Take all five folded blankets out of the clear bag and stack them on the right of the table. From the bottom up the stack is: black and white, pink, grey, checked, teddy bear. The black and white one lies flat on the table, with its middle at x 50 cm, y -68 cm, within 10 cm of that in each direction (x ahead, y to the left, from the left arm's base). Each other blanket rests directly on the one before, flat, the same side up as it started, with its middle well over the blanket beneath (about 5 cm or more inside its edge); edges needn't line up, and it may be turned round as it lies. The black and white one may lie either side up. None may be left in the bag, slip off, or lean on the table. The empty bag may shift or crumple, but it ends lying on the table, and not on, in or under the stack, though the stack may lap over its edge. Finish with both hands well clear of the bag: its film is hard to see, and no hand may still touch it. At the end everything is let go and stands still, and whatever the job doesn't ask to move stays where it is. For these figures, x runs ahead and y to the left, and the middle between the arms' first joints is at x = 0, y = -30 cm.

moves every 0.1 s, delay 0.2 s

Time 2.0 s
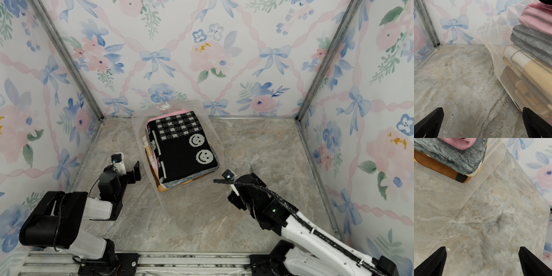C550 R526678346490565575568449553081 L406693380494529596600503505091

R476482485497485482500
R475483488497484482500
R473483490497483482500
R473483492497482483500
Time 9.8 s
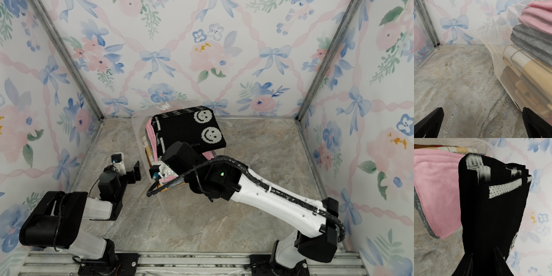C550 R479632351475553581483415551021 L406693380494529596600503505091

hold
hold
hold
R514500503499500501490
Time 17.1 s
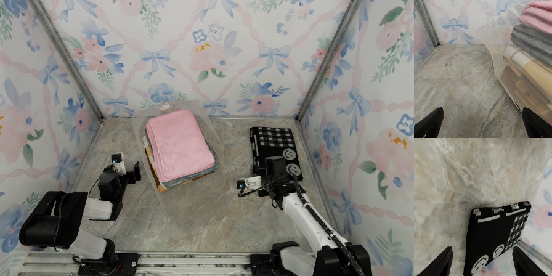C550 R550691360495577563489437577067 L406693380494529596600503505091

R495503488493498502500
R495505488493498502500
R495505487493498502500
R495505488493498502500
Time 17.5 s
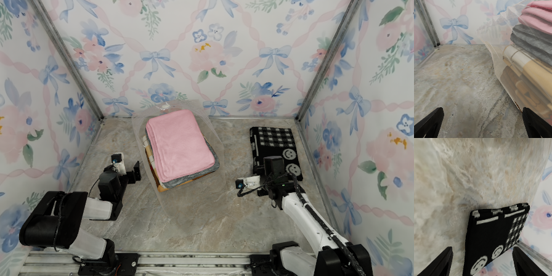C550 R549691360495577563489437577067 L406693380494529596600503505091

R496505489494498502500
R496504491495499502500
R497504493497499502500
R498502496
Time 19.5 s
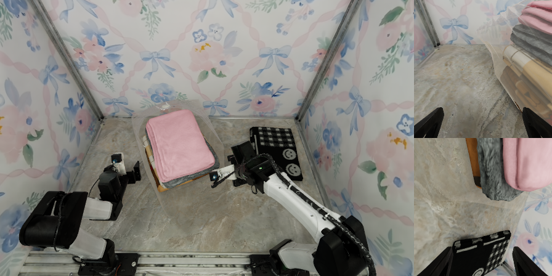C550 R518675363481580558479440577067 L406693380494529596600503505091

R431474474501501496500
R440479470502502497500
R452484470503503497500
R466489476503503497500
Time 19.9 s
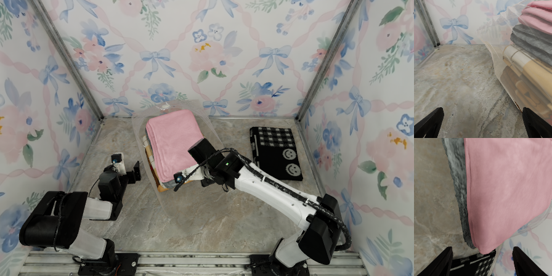C550 R487663356475579556473438574067 L406693380494529596600503505091

R481495486503504496500
R496500497502505496500
R503502504502505496500
R504503506502505496500
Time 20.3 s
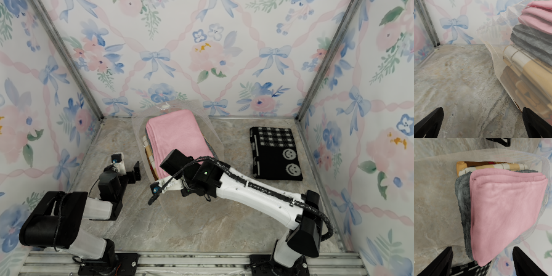C550 R474658346473578557472437572067 L406693380494529596600503505091

R502502506502503497500
R501502506502503497500
R500502506502502497500
R500502505502502497500
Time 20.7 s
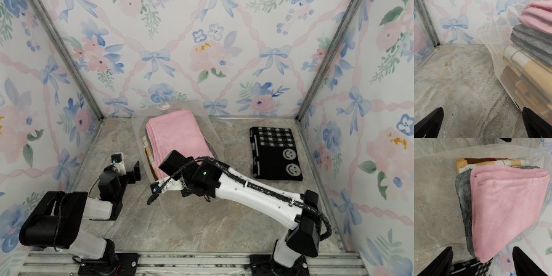C550 R475658346476578558472437573067 L406693380494529596600503505091

R500501503
hold
hold
hold
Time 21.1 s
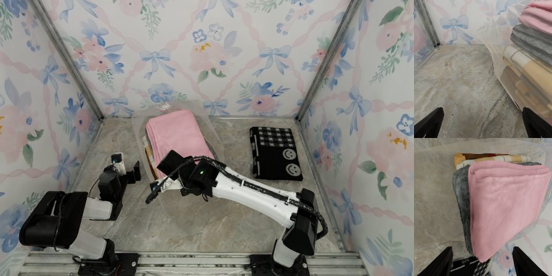C550 R475659348479578559472437573067 L406693380494529596600503505091

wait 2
R493508509500499502500
R487516519500499503500
R485525528500499503500
R485532532
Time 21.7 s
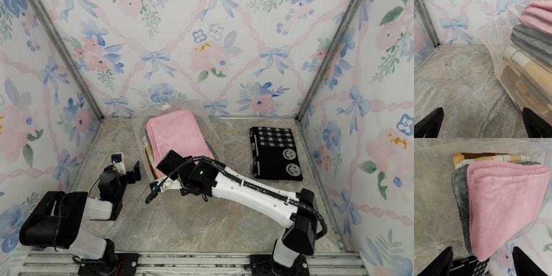C550 R474659348478577560472436572067 L406693380494529596600503505091

R487530530
R487526526499497500500
R488518522499497500500
R489513520500497500500
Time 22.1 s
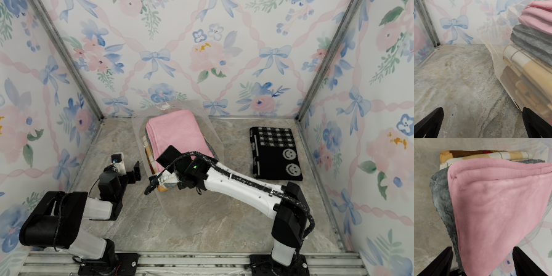C550 R471667357479577560474436573067 L406693380494529596600503505091

R492505513501497502493
R495501506501497503493
R497500501501498503484
R499503499501498502488
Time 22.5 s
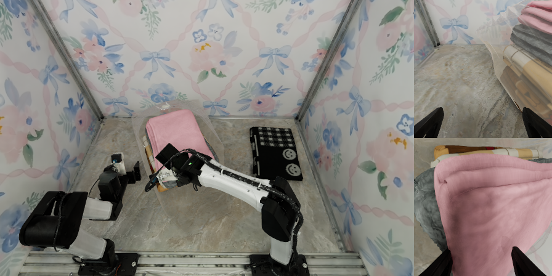C550 R469673362481579559472438574061 L406693380494529596600503505091

R500503499501498502460
R501501500501498502460
R502497501501499502461
R504499500500499501465
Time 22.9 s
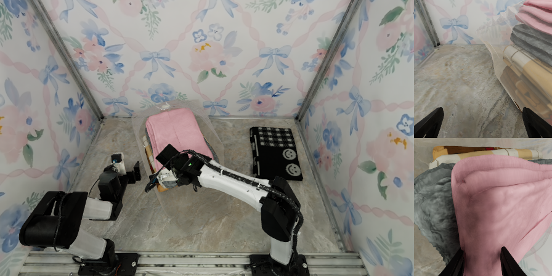C550 R469673362480578560473437573037 L406693380494529596600503505091

R504486499504499502466
R505473498509499504467
R508455496515500506468
R511441493520500508490
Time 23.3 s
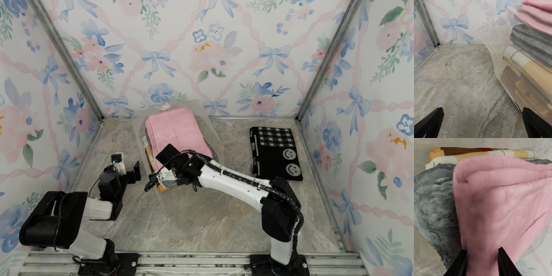C550 R469672362480577561473436572032 L406693380494529596600503505091

R516435490523501509471
R518430490526502511473
R517433491525503511473
R515436493524503511474
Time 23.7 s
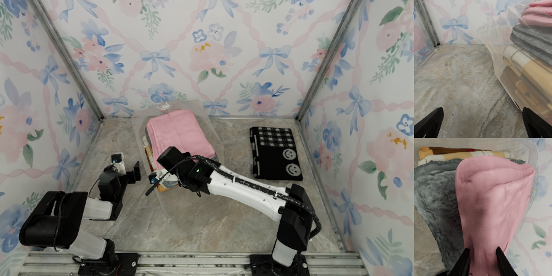C550 R471660358476566571475425562026 L406693380494529596600503505091

R510450499519503510490
R507464504514503508490
R505472507510503507490
R505474507509503507490
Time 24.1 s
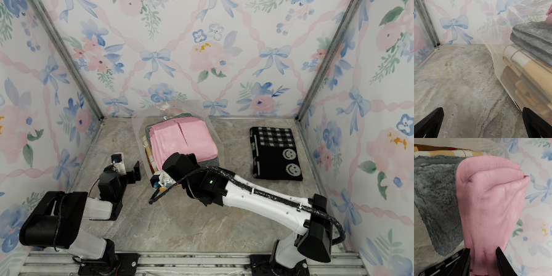C550 R475648354473554580478416549026 L406693380494529596600503505091

R504475506508503508490
R504475507508503508490
R503476506508502508490
R502478505506502507490
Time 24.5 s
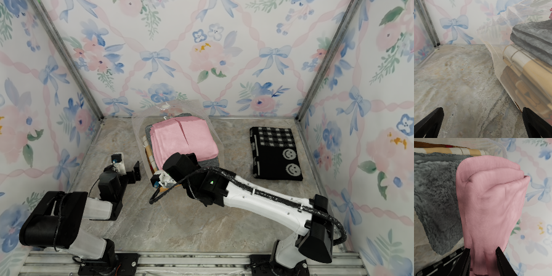C550 R475648354473553581478415548026 L406693380494529596600503505091

R499484503504501506490
R497492502502500504490
R497498501
R498500501
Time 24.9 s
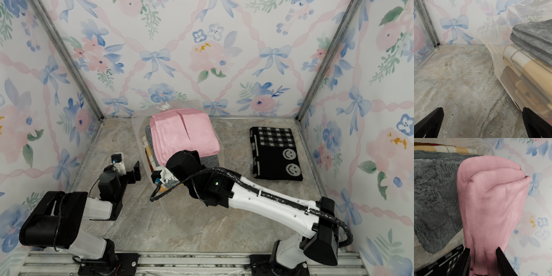C550 R476642355472546584483411543026 L406693380494529596600503505091

R498502500
R499503499
R499503499
R499503499
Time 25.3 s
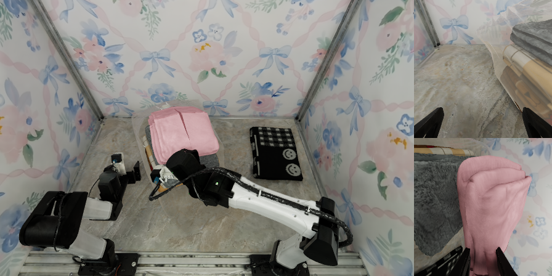C550 R475641356471545585485411542026 L406693380494529596600503505091

R499503499
R499503499
R499503499
R500502500
R500502500
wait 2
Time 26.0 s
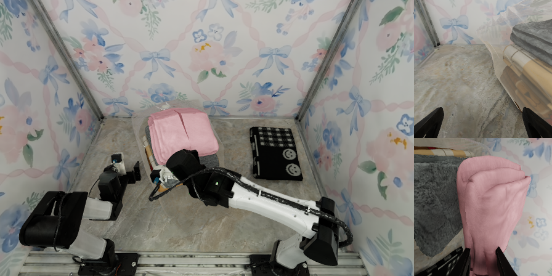C550 R475642355471545584485411542026 L406693380494529596600503505091

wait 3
R515501503500502499490
R530502505500503500490
R531500505500503500490
R535493506501504501490
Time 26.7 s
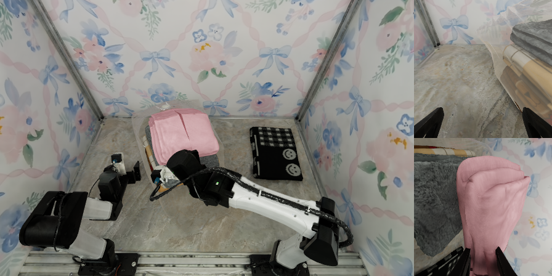C550 R477643356472546584484411543026 L406693380494529596600503505091

R534489506502503502490
R540494506501503501490
R543496507501504500490
R543496508501504501490
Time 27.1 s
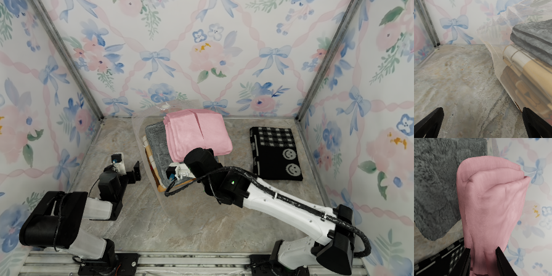C550 R489643358476546585487411544026 L406693380494529596600503505091

R540497507500502500490
R539499507500502500490
R538499507500501500490
R537500506500501500490
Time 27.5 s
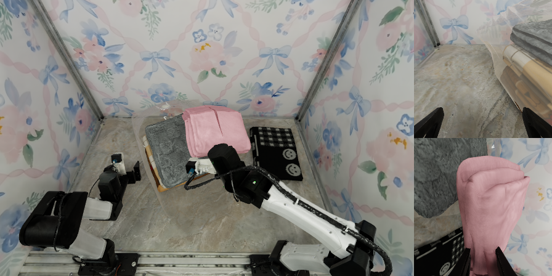C550 R507642361483545587492411545026 L406693380494529596600503505091

R536502506500500500490
R535504506501500500490
R534506507501500501490
R532508508502499501490
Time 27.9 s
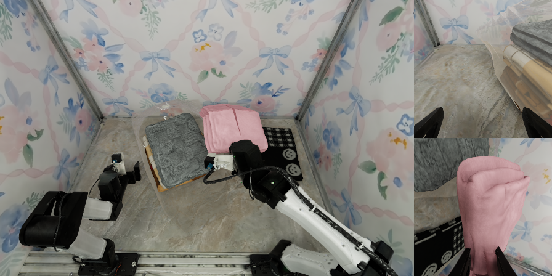C550 R521643363488546588494411546026 L406693380494529596600503505091

R529507510503499502490
R527506511504498502490
R525507511505498502490
R525508511506497502490
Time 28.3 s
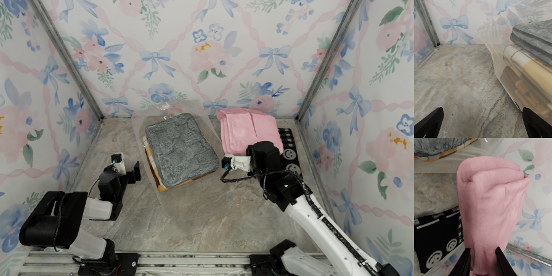C550 R536649365494548587496412548026 L406693380494529596600503505091

R524510512506497502490
R524509512506497502490
R523508514507497502490
R523507514508497502490
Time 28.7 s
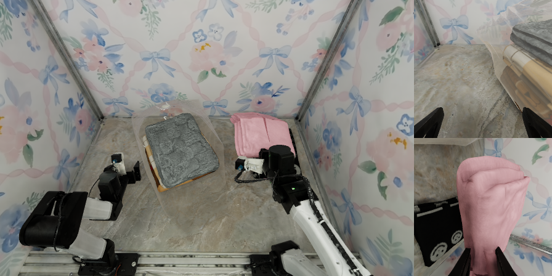C550 R551659367500550587499413550026 L406693380494529596600503505091

R510498512508495501490
R510500512507495501490
R513503513507496501490
R520513513505497501490
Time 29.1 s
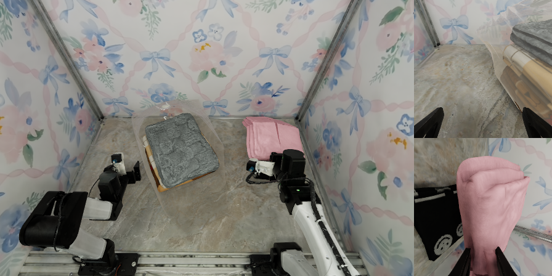C550 R560664368503550587502413550026 L406693380494529596600503505091

R515511511504497500490
R510515510501496500490
R507517509500495500490
R509525508498496500490
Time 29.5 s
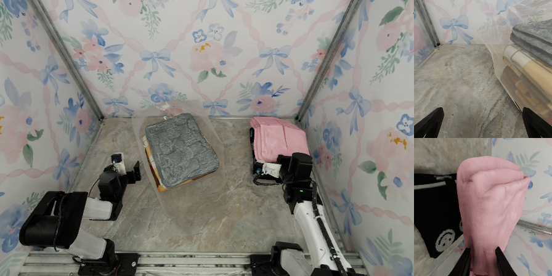C550 R569671369507550586504414550026 L406693380494529596600503505091

R507519507499497500490
R501522504497496500490
R496525503495495501490
R495532501493496501490
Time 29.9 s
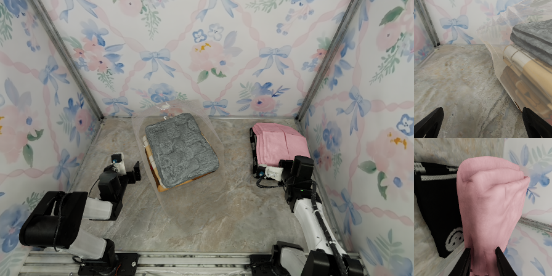C550 R573680369507555583504417555026 L406693380494529596600503505091

R495540498489496502490
R494543496488497502490
R494540496488497502490
R494540495488497502490
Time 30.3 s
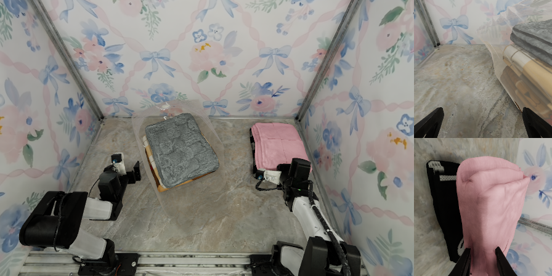C550 R573689368506562578504422562026 L406693380494529596600503505091

R496524498491497502518
R495511502493498502518
R494501499495498502532
R494499497494498502517
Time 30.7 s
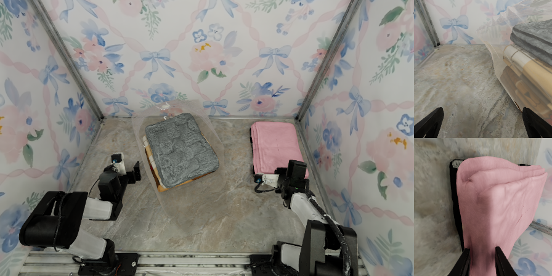C550 R573698368506569572504428569034 L406693380494529596600503505091

R493500487492497503513
R491502478490497503505
R491505474488497504500
R491509477488497504500
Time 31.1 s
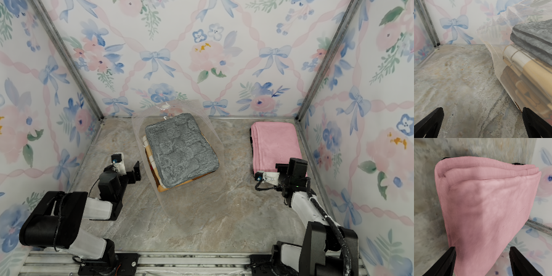C550 R573695368506568573504426568061 L406693380494529596600503505091

R492507477489497504505
R493500475491497503505
R493498479492497503500
R492503484492497503500
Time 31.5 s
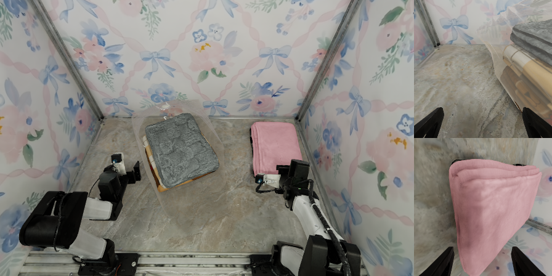C550 R573692363507569572503428569067 L406693380494529596600503505091

R492512488490497504500
R492515489490497504500
R492514490491497504500
R492513491491497504500
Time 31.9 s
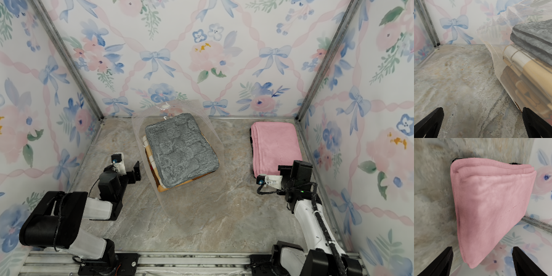C550 R573689362507569572503427569067 L406693380494529596600503505091

R493511492492497504500
R494509494494498503500
R496506495496499502500
R498504497
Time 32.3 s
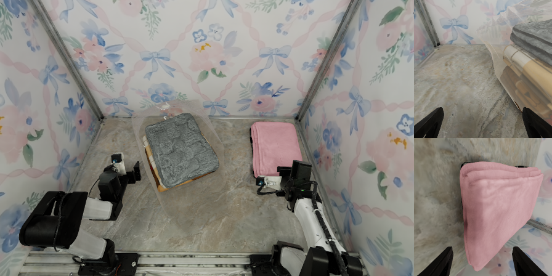C550 R572691360505572569503431572067 L406693380494529596600503505091

R499502499
hold
hold
hold
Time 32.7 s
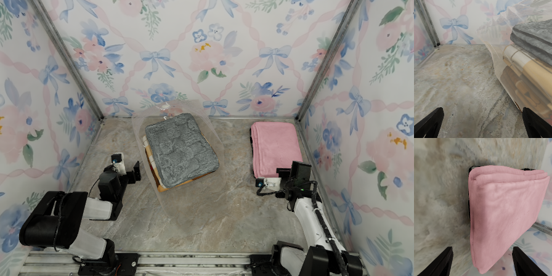C550 R571693359503575566504433575067 L406693380494529596600503505091

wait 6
R498498502
R492496505500499500500
R482494510499497501500
R470492513498495501500
R459492514496494501500
R449492512495494501500
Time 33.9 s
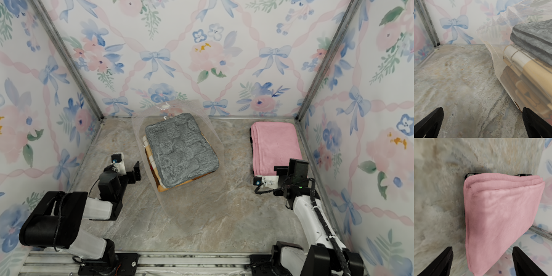C550 R567691362500574567501433574067 L406693380494529596600503505091

R441491510494494500500
R434491506494494499500
R429491500494495498500
R425491493494495498500
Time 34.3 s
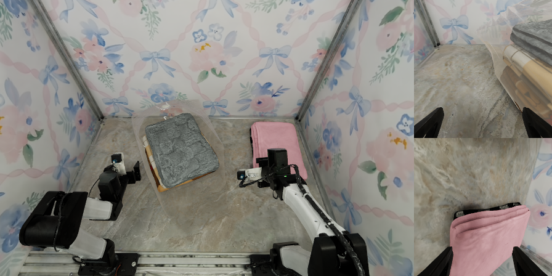C550 R547686368490575565492434575067 L406693380494529596600503505091

R424492486495495497500
R425492479496496497500
R427493472498496496500
R433494467499497496500
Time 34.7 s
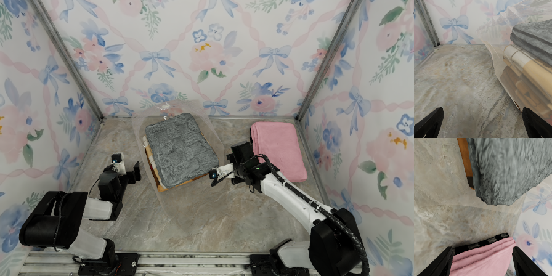C550 R517681367480577560480437575067 L406693380494529596600503505091

R441495464500498496500
R451495465500499496500
R462497469501500497500
R475498476501501497500
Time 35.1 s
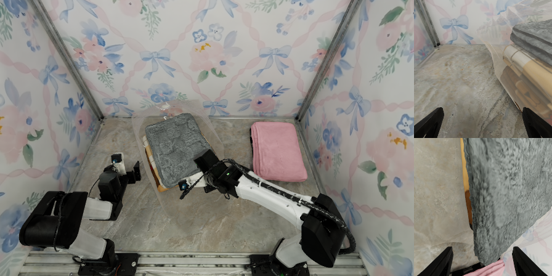C550 R490677356473578557471437572067 L406693380494529596600503505091

R489501485501502497500
R500502494501503496500
R505503499501504496500
R506503501501503496500
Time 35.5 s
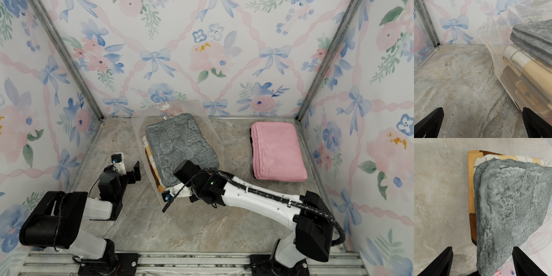C550 R479675348471577556468437570067 L406693380494529596600503505091

R505504500501502497500
R504504500501502497500
R504504500501502497500
R504504500
